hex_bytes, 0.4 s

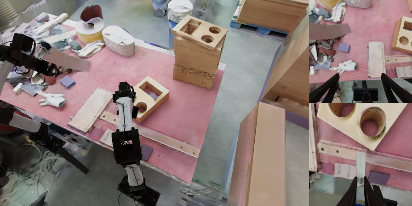R -137 883 497, -3 99 14, 98 6 -21, 17. L -550 708 687, 23 86 45, 90 0 -45, 95. Camera 1016, 0 83 56, 100 0 0

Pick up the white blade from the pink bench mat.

7F75538468508345ADFFF800800800800800800000
